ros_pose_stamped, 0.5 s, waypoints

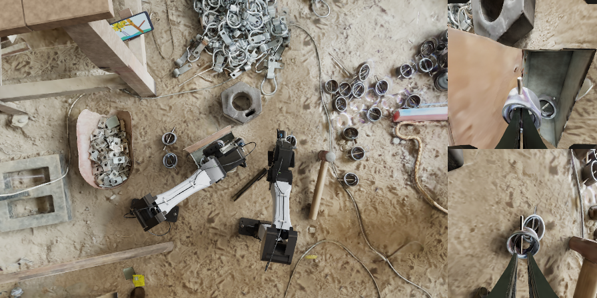R 335 -253 59, 47 -18 -87, 13 -96 27, 16. L 295 18 123, 45 15 -88, -64 -64 -43, 5. Camera 215 -27 1444, 6 1 -100, 17 -99 0
right_pose: {position: {x: 0.3348, y: -0.2528, z: 0.0586}, orientation: {x: 0.961, y: 0.095, z: 0.231, w: 0.115}}
right_gripper: {position: 0.0165}
left_pose: {position: {x: 0.2947, y: 0.0180, z: 0.1232}, orientation: {x: -0.887, y: 0.393, z: -0.178, w: 0.164}}
left_gripper: {position: 0.0048}

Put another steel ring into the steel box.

right_pose: {position: {x: 0.3474, y: -0.2562, z: 0.0301}, orientation: {x: 0.965, y: 0.080, z: 0.223, w: 0.109}}
right_gripper: {position: 0.0181}
left_pose: {position: {x: 0.2931, y: 0.0192, z: 0.0713}, orientation: {x: -0.889, y: 0.415, z: -0.110, w: 0.161}}
left_gripper: {position: 0.0000}
